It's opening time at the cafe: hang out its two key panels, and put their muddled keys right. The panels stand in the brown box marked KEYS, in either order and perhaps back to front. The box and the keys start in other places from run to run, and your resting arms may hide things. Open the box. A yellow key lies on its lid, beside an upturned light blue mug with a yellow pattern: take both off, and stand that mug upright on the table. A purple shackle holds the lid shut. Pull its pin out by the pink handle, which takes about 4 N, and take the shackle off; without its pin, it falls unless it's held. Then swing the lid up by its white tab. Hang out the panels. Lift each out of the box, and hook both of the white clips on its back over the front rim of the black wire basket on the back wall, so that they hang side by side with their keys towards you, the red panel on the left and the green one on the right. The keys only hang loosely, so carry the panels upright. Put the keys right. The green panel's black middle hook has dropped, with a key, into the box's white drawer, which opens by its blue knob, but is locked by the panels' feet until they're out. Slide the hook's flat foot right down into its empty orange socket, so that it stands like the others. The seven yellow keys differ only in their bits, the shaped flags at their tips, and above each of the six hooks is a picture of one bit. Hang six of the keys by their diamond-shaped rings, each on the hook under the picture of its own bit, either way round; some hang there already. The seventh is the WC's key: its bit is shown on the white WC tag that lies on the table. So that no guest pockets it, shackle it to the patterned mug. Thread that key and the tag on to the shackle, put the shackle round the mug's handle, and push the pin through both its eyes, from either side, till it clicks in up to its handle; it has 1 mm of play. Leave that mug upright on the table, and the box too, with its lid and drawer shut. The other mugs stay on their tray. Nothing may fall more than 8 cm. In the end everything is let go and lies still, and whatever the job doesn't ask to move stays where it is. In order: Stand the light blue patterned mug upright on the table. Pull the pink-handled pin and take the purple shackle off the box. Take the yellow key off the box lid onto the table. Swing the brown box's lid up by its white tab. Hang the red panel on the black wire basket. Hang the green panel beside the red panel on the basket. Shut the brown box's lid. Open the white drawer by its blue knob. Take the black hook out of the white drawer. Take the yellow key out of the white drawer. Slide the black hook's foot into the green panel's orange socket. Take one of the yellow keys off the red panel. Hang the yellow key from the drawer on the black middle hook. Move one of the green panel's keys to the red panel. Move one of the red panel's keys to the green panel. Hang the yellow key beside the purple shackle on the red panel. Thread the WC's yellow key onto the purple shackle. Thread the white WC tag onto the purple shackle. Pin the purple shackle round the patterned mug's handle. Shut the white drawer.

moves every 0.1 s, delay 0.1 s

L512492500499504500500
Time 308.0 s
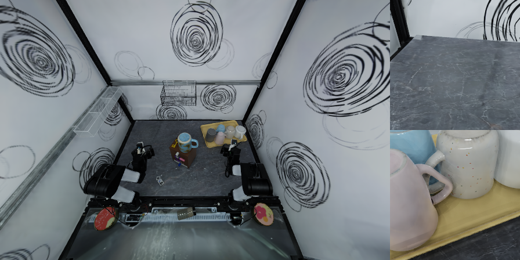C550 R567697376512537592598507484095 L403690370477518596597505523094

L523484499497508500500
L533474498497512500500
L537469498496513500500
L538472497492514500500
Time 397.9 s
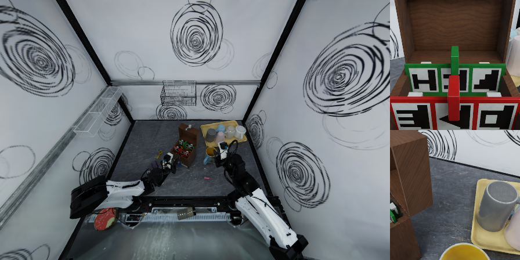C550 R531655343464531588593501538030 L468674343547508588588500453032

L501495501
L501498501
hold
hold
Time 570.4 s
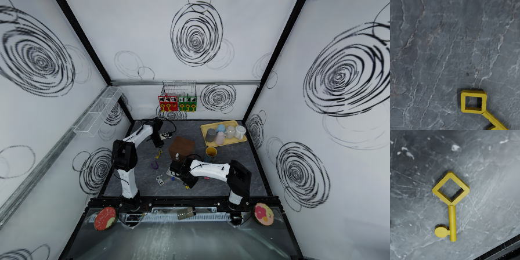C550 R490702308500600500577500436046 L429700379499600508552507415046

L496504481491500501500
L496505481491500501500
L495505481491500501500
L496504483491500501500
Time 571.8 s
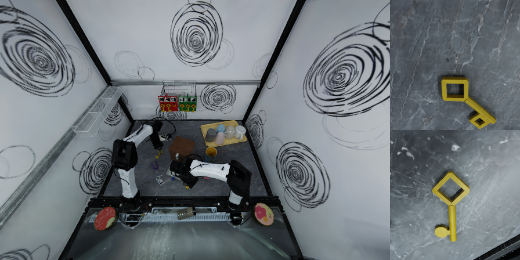C550 R490702308500600500577500436046 L428702375499600500552500414046

L498533500501498500500
L499527503
L500521505503498500500
L500518506503498500500
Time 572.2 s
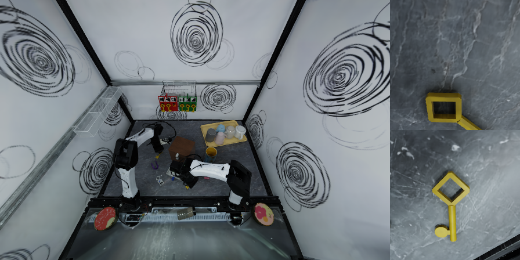C550 R490702308500600500577500436046 L427711373499600498552499414046

L500516505
L499516502
L499511502
L499510501
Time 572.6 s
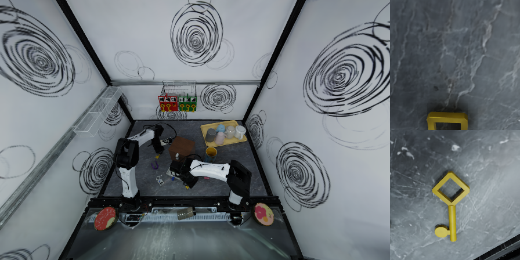C550 R490702308500600500577500436046 L427715374499600499552500414046

L499511501
L499513500
L499513500
L499510500
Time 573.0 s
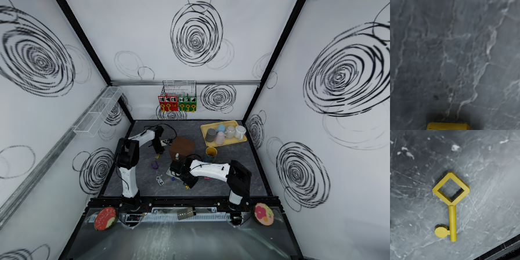C550 R490702308500600500577500436046 L427717374499600500552500414046

L499507500
L498505500
L498504499
L498504499
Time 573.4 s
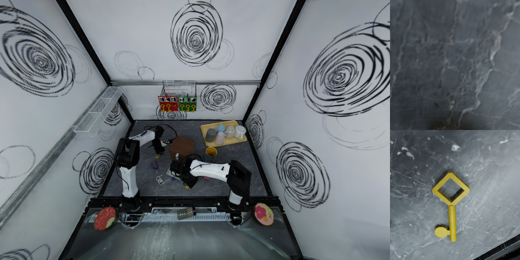C550 R490702308500600500577500436046 L427718374499600500552501414046

L498504499
L498503499
L499502500
hold
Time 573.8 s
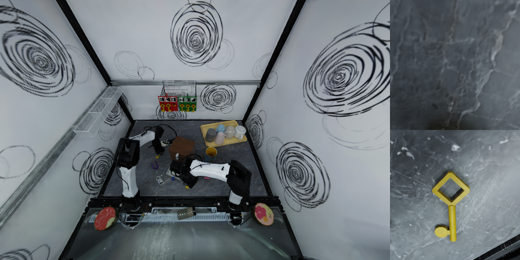C550 R490702308500600500577500436046 L427719374499600500553500415046

hold
hold
hold
L499500500500500501471
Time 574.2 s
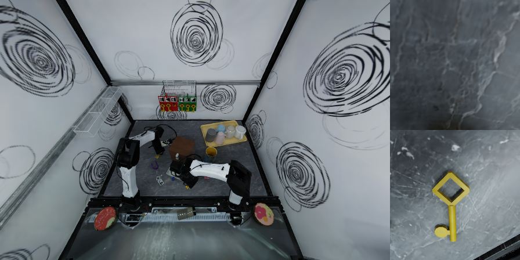C550 R490702308500600500577500436046 L427719374499600500553501416046

L499500500500500501471
L499500500500501500484
L500500500500501500492
L500500500500501500492
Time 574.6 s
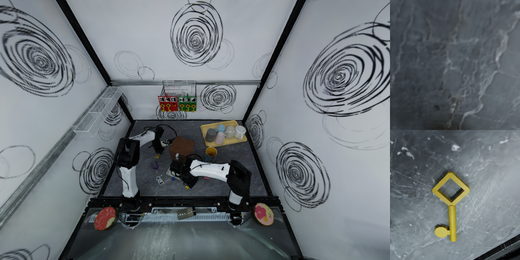C550 R490702308500600500577500436046 L427719374499600500554501416026

L500500500500501500492
L501487500
L502474500
L507461508508501500490
L511450518516501500490
L515442526524501499490
L518437531529500498490
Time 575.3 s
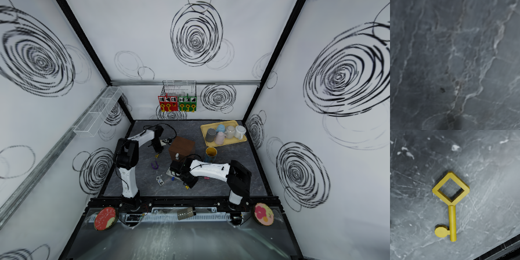C550 R490702308500600500577500436046 L427712375497600506553506416025

L520438533531499498490
L520443533531499498490
L520445532530498497490
L520444533531498497490
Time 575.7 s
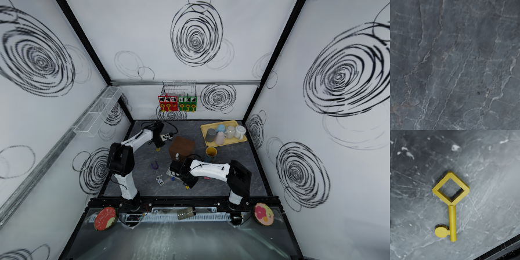C550 R490702308500600500577500436046 L432698383499595530553526419025

L521440533533498496490
L523436534535498496490
L524432534536498495490
L525429535536498494490
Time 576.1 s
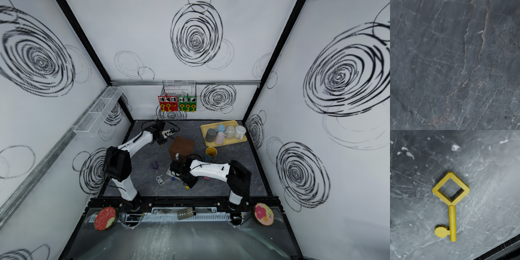C550 R490702308500600500577500436046 L437689389499587549553542426025

L524427535537497493490
L524425534537497492490
L524422533537496491490
L519433526530497492490
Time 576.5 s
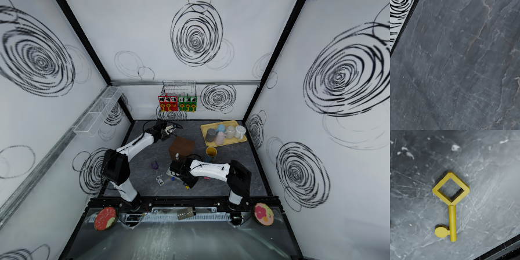C550 R490702308500600500577500436046 L443678396500572569554558439025

L519429525531497491490
L520423525533497490490
L517430520529497491490
L519425520532498490490
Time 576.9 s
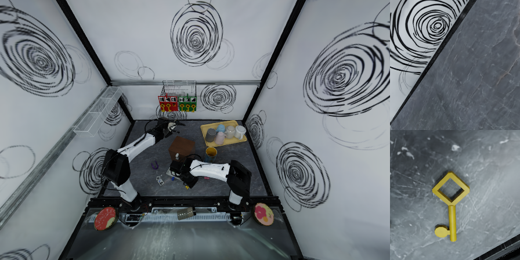C550 R490702308500600500577500436046 L447669403501558581557567452025

L520420521534497489490
L517428517529498490490
L519425518530498490490
L521422519532498489490
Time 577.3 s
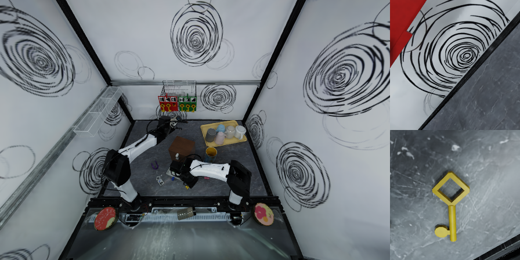C550 R490702308500600500577500436046 L452658407501541591561572467025

L518429517529498490490
L521423517531498489490
L519420516531498489490
L515426513528499489490
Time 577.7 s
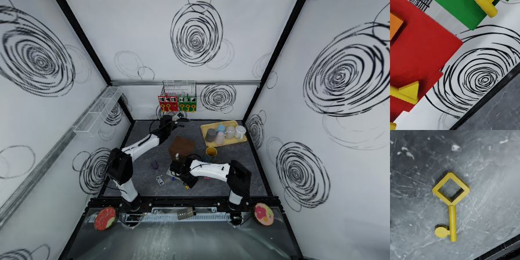C550 R490702308500600500577500436046 L456652412501527596564574478026

L514426511528499489490
L509435510523499490490
L508441511520499491490
L506448509517500492490
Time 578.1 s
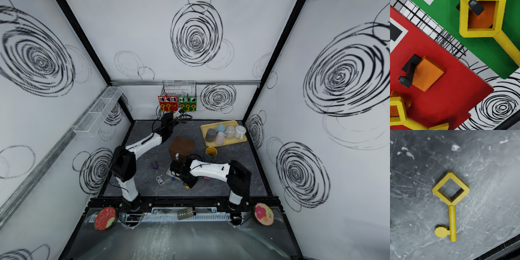C550 R490702308500600500577500436046 L458644416500514599567574489026

L504452508515500493490
L503454508514501494490
L504455507514501494490
L502455506513501494490
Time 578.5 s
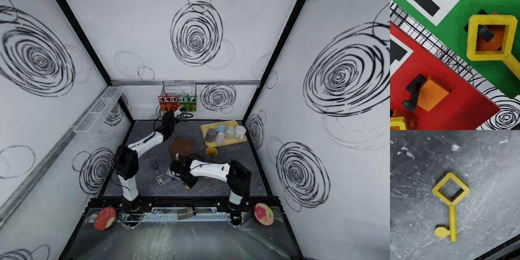C550 R490702308500600500577500436046 L460643419500512599567573491026

L501456504513501494490
L501456502513501494490
L501457501513501494490
L501457501513501494490
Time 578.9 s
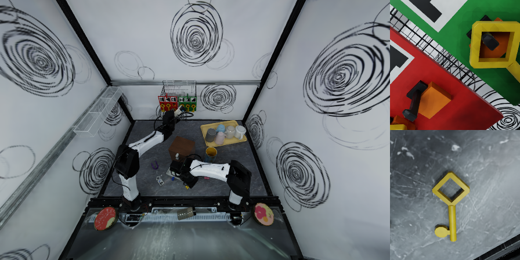C550 R490702308500600500577500436046 L460642420500511599567573492026

L501457500513501494490
L500461500512501494490
L500471499509501495490
L500481498506500497490
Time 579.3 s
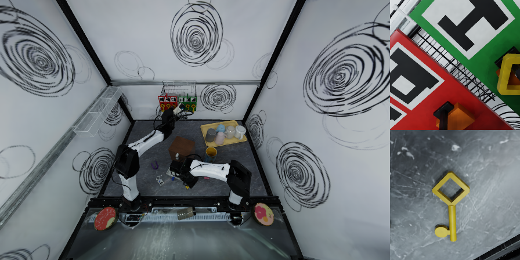C550 R490702308500600500577500436046 L460635421500503600570571498026

L500488498503500498490
L500493498
L500495498
L500497498
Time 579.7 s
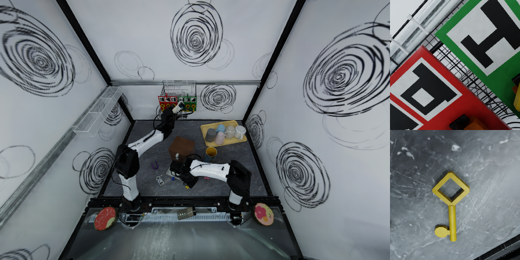C550 R490702308500600500577500436046 L460633421500500600571570499026

L500497498
L500497498
L500498498
L500497498
L500498498
L500498498
L500498498
L500498499
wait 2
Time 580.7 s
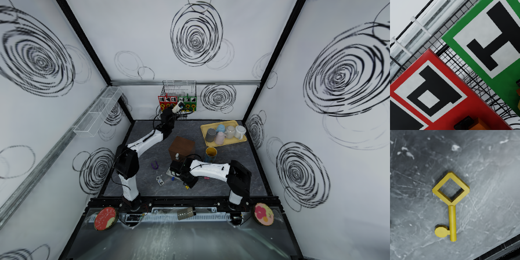C550 R490702308500600500577500436046 L460631421500500600571570500026

L501503500
L500502500
hold
hold
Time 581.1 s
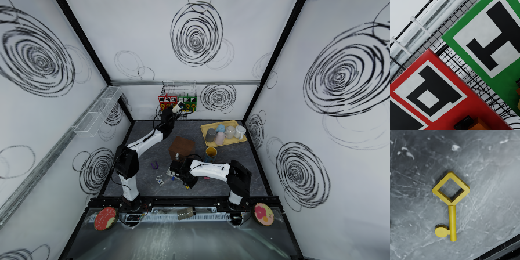C550 R490702308500600500577500436046 L460632421500500600571570500026

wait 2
L500503501
L500505502
L500507503499500501490
L501509504
L500511505
L501513506498500501490
L501513506
L501513506
L500513506
L501512506
L500512506
L501512506
L500511505
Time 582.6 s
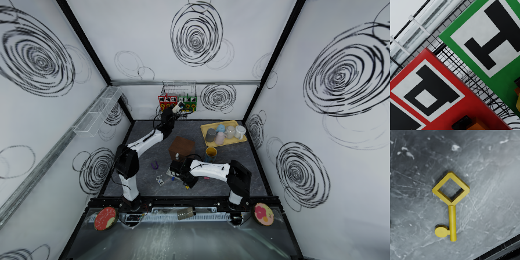C550 R490702308500600500577500436046 L460633422500501600571570499026

L500507504
L499501501
hold
hold
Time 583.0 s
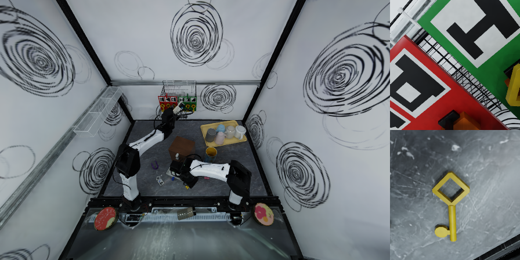C550 R490702308500600500577500436046 L460635423500503600571571498026

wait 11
L499496503
L498494506502499499490
L498496508
L499502510
L500509512499498501490
L500509511
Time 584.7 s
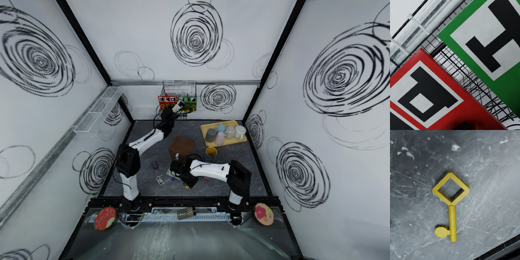C550 R490702308500600500577500436046 L459633424500500600571570500026

L500508508
L500508505
L500508504
L500508504
